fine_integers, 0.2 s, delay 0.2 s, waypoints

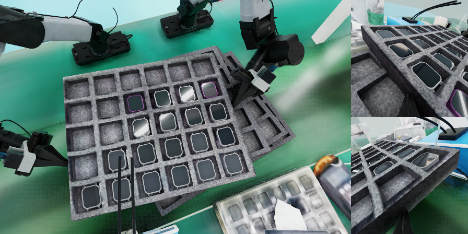R 397 -340 126, 61 75 -27, 69 -67 -29, 0. L 413 114 134, 53 -80 -28, -76 -59 26, 0. Camera 588 -158 690, -34 18 -92, 39 92 4
39738,-33986,12619,-19896,-5894,-12993,0,41258,11434,13425,19337,-7167,12524,0

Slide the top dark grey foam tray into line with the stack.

40676,-26171,14926,-18685,-6455,-11692,0,36113,12150,15718,18291,-6852,12602,0
